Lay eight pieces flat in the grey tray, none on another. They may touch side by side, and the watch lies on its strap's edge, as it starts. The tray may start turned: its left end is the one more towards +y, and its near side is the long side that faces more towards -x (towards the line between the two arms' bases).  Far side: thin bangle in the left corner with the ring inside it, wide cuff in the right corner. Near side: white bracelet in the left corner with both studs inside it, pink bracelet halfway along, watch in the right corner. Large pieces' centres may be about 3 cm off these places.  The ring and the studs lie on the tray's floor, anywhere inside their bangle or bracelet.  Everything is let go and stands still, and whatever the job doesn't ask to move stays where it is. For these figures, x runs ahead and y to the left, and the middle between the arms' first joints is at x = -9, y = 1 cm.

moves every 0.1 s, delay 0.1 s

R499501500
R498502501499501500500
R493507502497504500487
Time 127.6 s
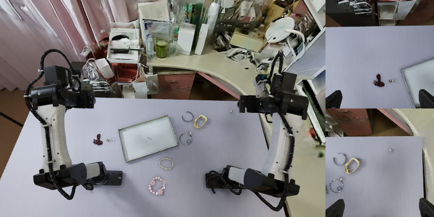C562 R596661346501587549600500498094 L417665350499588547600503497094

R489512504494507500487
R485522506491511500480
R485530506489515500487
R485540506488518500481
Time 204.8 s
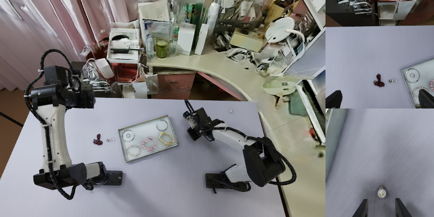C562 R544733342477593528578500563034 L417665350499588547600503498094

R498516504
R498509504
R499508503
R500509500
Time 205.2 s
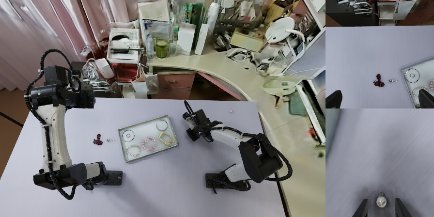C562 R544736343476592530578500563034 L417665350499588547600503498094

R501509498
R501510498497500498500
R502510497497500498500
R501508498
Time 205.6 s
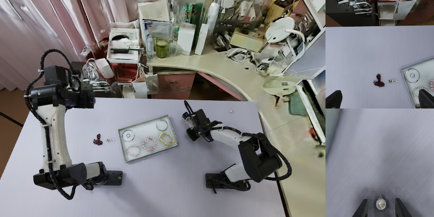C562 R544736343476593530578500563034 L417665350499588547600503498094

R501503499
hold
hold
hold
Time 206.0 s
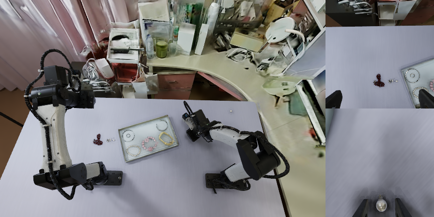C562 R544738342477593528578500563034 L417665350499588547600503498094

R500500500500500500465
R500500500500500500465
R500500500500500500487
R500500500500500500489
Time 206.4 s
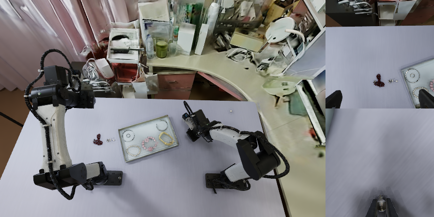C562 R544738342477593528578500563012 L417665350499588547600503498094

R500500500500500500489
R500500500500500500489
R500494500
R500488500
R500472500
R500456500
R499452502
R500458500
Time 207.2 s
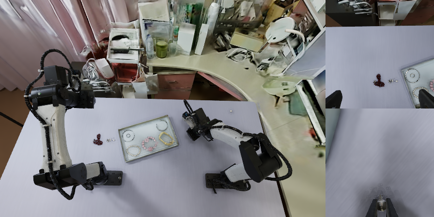C562 R543732343477593529578500563012 L417665350499588547600503498094

R503477494
R505488492497500498490
R503490494
R501488498
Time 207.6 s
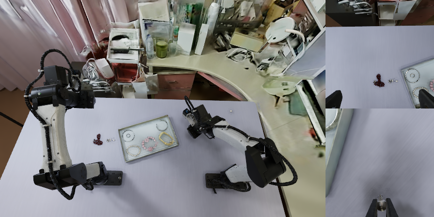C562 R543727343477593528578500563012 L417665350499588547600503498094

R500487500
R500487500
R499488501
R500491501
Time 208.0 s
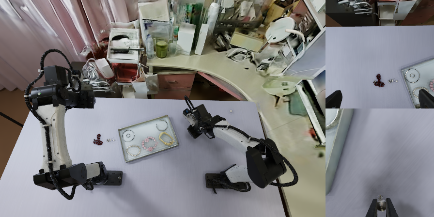C562 R544726342478593528578500563012 L417665350499588547600503498094

R500496500
hold
hold
hold
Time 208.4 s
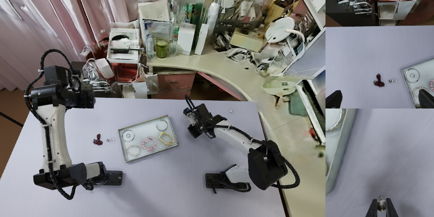C562 R544724342477593528578500563012 L417665350499588547600503498094

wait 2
R496499500
R492499498
R472499492501497500490
R454499486500495500490
R434500480500494500490
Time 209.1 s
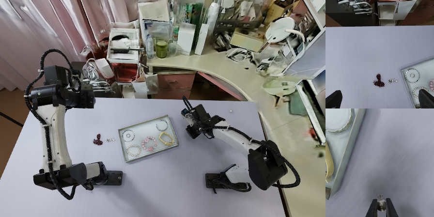C562 R538723340475593528575500566012 L417665350499588547600503498094

R427506478499496499490
R424510476499497497490
R423510477500498497490
R422509479500498498490
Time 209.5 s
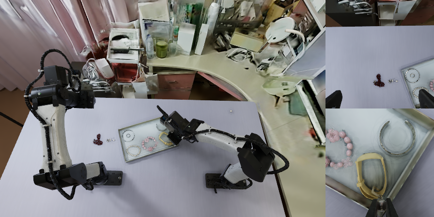C562 R512721331470593523564501577012 L417665350499588547600503498094

R424510479500498497490
R426512478500498496490
R427514476500497495490
R434516477500497495490
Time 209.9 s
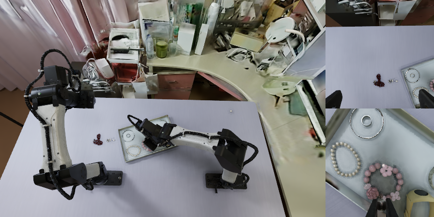C562 R483720323466592521556502582012 L417665350499588547600503498094

R441518478500497494490
R463527486500499493490
R481534492500501492490
R500544498500502492490
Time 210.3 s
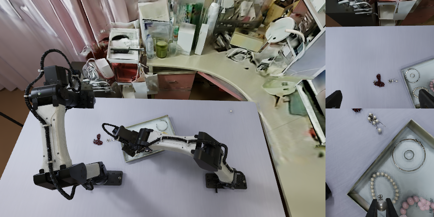C562 R461720316462591518550503587012 L417665350499588547600503498094

R505547501500503492490
R504542502501503494490
R504539502501503495490
R504535502502503496490
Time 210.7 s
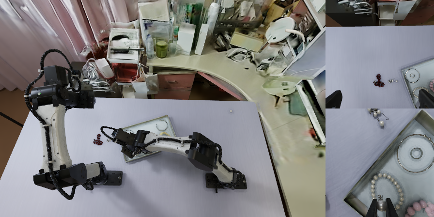C562 R461725316466593517550502587012 L417665350499588547600503498094

R503531502502503497490
R503528502502503497490
R502527502501503497490
R503526502501503497490
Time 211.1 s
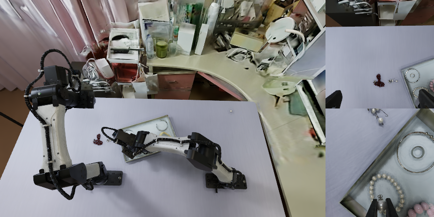C562 R461727316466593517550502586012 L417665350499588547600503498094

R503526501501502496490
R504524501501502496490
R502516500
R500506500
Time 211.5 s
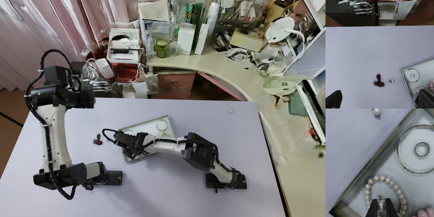C562 R462733316470594518552500586012 L417665350499588547600503498094

R498498501
R499497501
R500498500
R500498500
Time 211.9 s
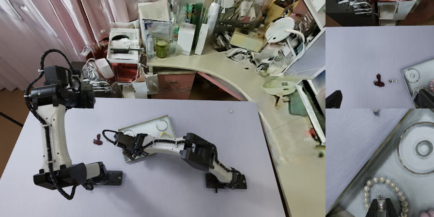C562 R462734316470593519552499585012 L417665350499588547600503498094

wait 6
R500498501500502500490
R500498502500505500490
R499502502500508500490
R499505503500510500490
R499508502500508500490
R499510501500505500490
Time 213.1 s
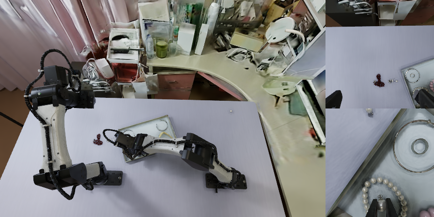C562 R462734317471593521558500582012 L417665350499588547600503498094

R498508501
R498507501
R498507501
R498507501
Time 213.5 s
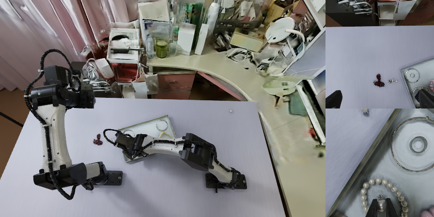C562 R462735317471593522560500580012 L417665350499588547600503498094

R499507500500501499514
R499506500500501499507
R498505500500500500505
R498501500
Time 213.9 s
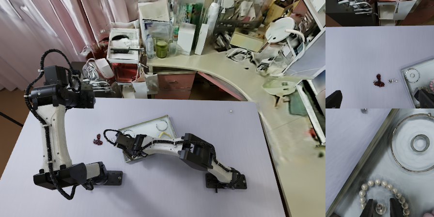C562 R462737317472594522561499579020 L417665350499588547600503498094

R497498501
R498498500
hold
R499494500
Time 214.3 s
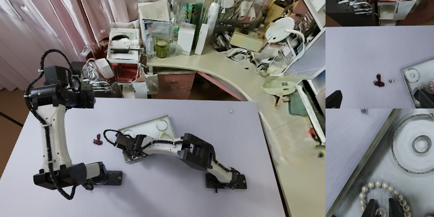C562 R462737317472593522561500579019 L417665350499588547600503498094

R500490500
R500475500
R500460500
R507448502500501499500
R518443504500503498500
R544451513499507497500
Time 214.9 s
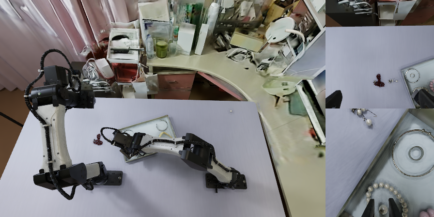C562 R459730318470593522561500579019 L417665350499588547600503498094

R563457522498512497500
R583469532498517497507
R593481538497520496507
R596490537496520495508
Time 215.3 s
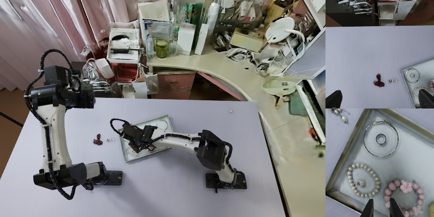C562 R476721324475594524569500572023 L417665350499588547600503498094

R592491534496519497500
R588489533496519498505
R587488531496518499500
R585489529496517500500
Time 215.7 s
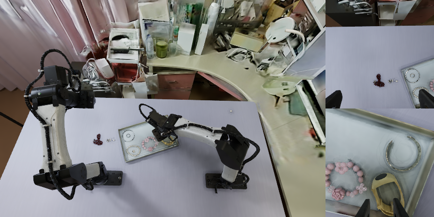C562 R502721335485596526582497557030 L417665350499588547600503498094

R587492525495515500500
R586494523494514500500
R584495521493513500500
R583495519492512500500
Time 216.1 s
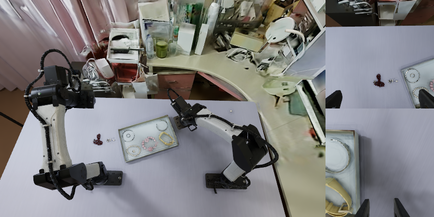C562 R533719351494596528595497532031 L417665350499588547600503498094

R582496517492511501500
R582496514491511501500
R580496515491511502500
R577495518491511503500
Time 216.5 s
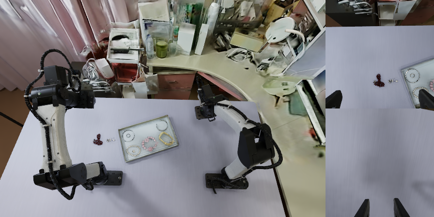C562 R562719362501597525599496511031 L417665350499588547600503498094

R574497522492511504500
R573504521491511504500
R572510519491511505500
R564516516491510505500
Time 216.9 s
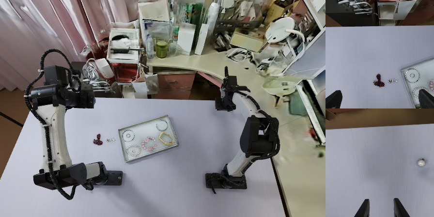C562 R587718373505597522600496494031 L417665350499588547600503498094

R556520513492509506500
R533516505493504506500
R516511499494501506500
R501503494496499506500
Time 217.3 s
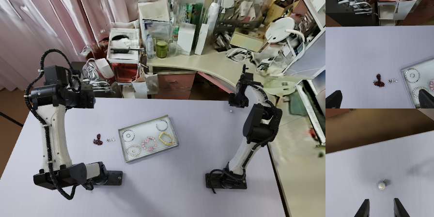C562 R610726381508598516598495478031 L417665350499588547600503498094

R495499492497498506500
R493498492497498506500
R493498492497497506500
R493498492497498505500
R493498492497498505500
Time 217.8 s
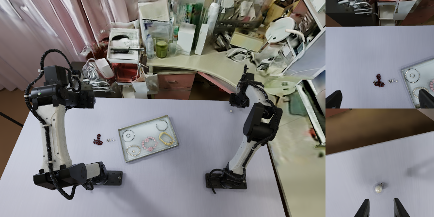C562 R611727381507599516598496479031 L417665350499588547600503498094

R495497493497498504500
R497497494498499503500
R499497497
R501499497
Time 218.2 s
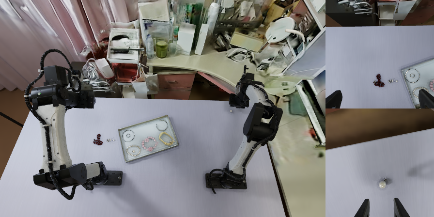C562 R609726380503599513598499481031 L417665350499588547600503498094

R501499499
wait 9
R501504501
R501508500
R501518500
R502527499
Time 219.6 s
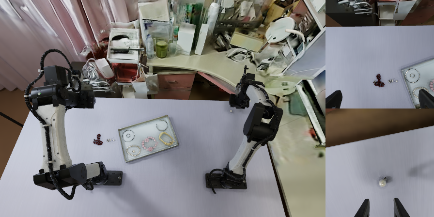C562 R609726379503599513598500481031 L417665350499588547600503498094

R502533499
R502536500
R502532502
R502528501
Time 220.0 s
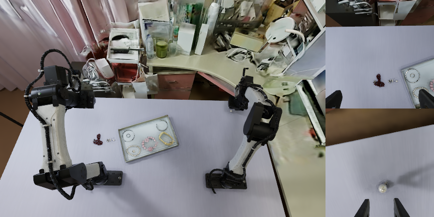C562 R609731379503599513598500480031 L417665350499588547600503498094

R502521500
R501517500
R501517498
R501516497
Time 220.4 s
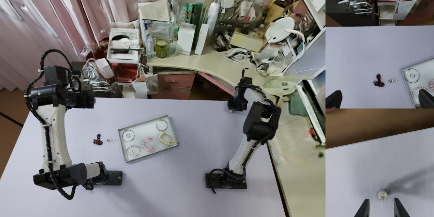C562 R609734380503599514598500480031 L417665350499588547600503498094

R501517497
R501515496
R501509498
R501503500
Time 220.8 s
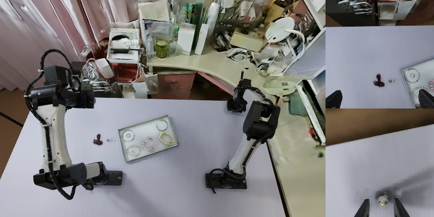C562 R609738379503599512598500480031 L417665350499588547600503498094

hold
hold
hold
hold
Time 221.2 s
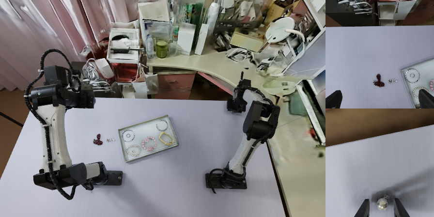C562 R610738379503599513598500480031 L417665350499588547600503498094

R500499499500500500468
R500499499500500500468
R500499499500500500488
R500500499500500500489
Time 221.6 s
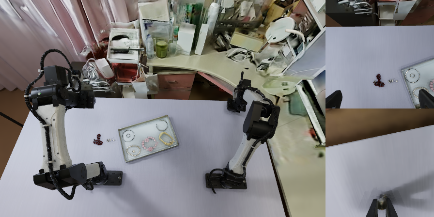C562 R610738379503599513598500480011 L417665350499588547600503498094

R500500499500500500489
R499500499500500500489
R499494499
R499488499
R499472499
R500456500
R500451501
R500451501
R499462496
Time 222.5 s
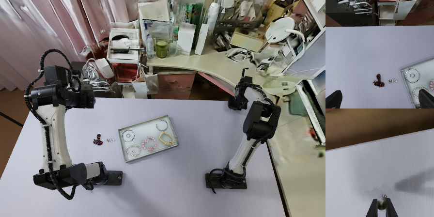C562 R610733380503599513598500480011 L417665350499588547600503498094

R498470495
R498475495
R499475498
R500475499
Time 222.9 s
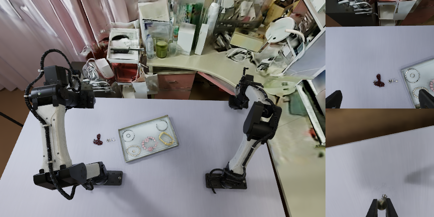C562 R610730379502599511598500480011 L417665350499588547600503498094

R500475500
R500477501
R500484502
R500495500
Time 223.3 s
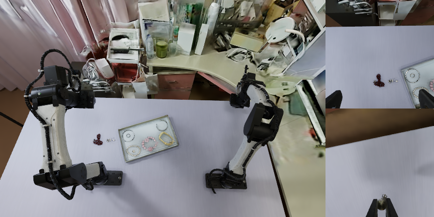C562 R610724380503599514598500480011 L417665350499588547600503498094

R499502498
R499504498
R500504499
R500504500
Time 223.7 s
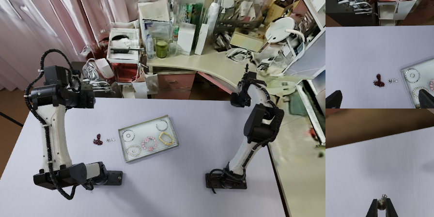C562 R610723379503599514598500480011 L417665350499588547600503498094

R500504500
R500504500
R500504500
R500504500
R500504500
R500504500
R496501498499499501490
R492498497499497501490
R474495488499492500490
R456491480499486500490
R434490469500479500490
R422487468502474500490
R419488468504473500490
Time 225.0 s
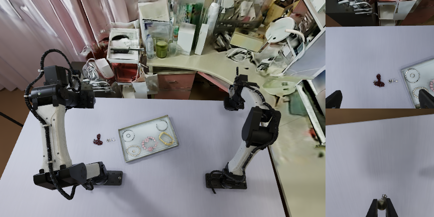C562 R596723372501600510600500494011 L417665350499588547600503498094

R420492470504473500490
R421495470504474501490
R421496470504475501490
R421495470504475502490
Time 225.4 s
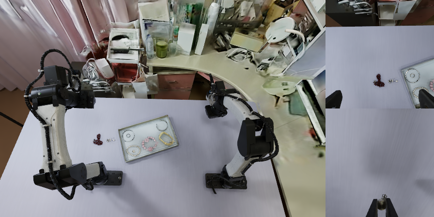C562 R572722361498600508598500521011 L417665350499588547600503498094

R421495470505476502490
R421495469504477502490
R421496468504478502490
R421496468503479502490
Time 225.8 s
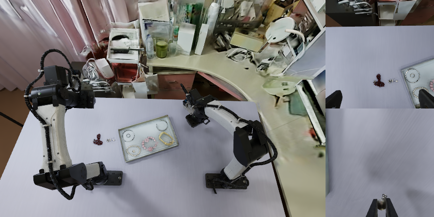C562 R543721348495600508584500554011 L417665350499588547600503498094

R419496471503479503490
R417497474503479503490
R418500472502479502490
R418501469501478501490
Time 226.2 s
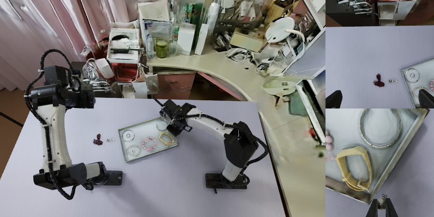C562 R517720337490599508566500576011 L417665350499588547600503498094

R419501468500478500490
R422501465500477499490
R425503463499476498490
R433507463499477497490
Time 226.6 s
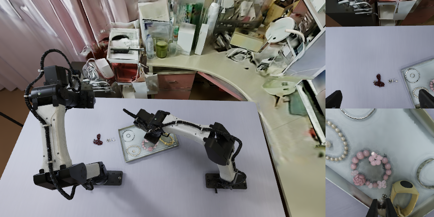C562 R488720327485599507544500590011 L417665350499588547600503498094

R439511465499478496490
R461521473498483495490
R478529480498488495490
R496535487498493494490
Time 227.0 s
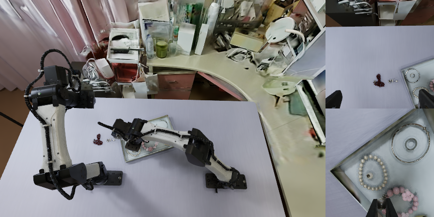C562 R467721319482598506526499596011 L417665350499588547600503498094

R499536492498496496490
R499530495499497498490
R499527496499498499490
R496521497
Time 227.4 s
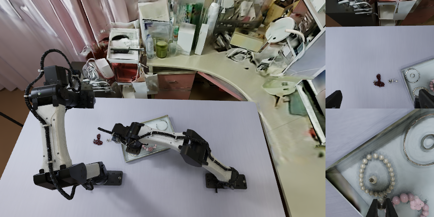C562 R468729317488599504522499598011 L417665350499588547600503498094

R495516498
R495514497
R496514497
R497514497
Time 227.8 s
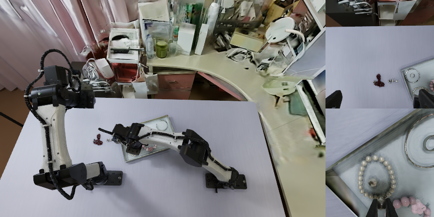C562 R468730317487599504522499598011 L417665350499588547600503498094

R497514497
R498513497
R499509497
R499503497
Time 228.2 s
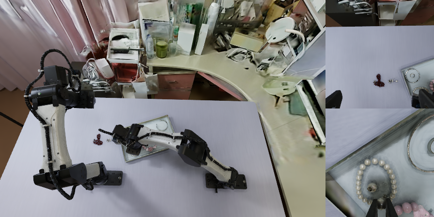C562 R467733317488599504521499598011 L417665350499588547600503498094

R498499497
R498498497
R499499497
R499498498
